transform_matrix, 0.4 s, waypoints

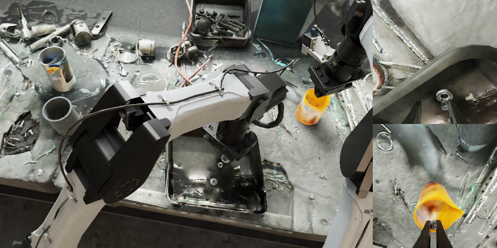R 458 -262 102, 5 1 -100, 50 -87 2, 9. L 305 -60 31, -1 2 -100, -58 -81 -1, 36. Camera -3 -3 707, 47 5 -88, 16 -99 3
right matrix: 0.867 0.496 0.051 0.458 0.496 -0.868 0.010 -0.262 0.049 0.017 -0.999 0.102; gripper: 0.009
left matrix: 0.811 -0.584 -0.014 0.305 -0.584 -0.811 0.017 -0.060 -0.022 -0.006 -1.000 0.031; gripper: 0.036

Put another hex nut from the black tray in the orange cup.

right matrix: 0.866 0.495 0.069 0.457 0.496 -0.868 0.000 -0.262 0.060 0.034 -0.998 0.107; gripper: 0.000
left matrix: 0.822 -0.570 0.001 0.299 -0.569 -0.822 -0.026 -0.068 0.016 0.021 -1.000 0.044; gripper: 0.037
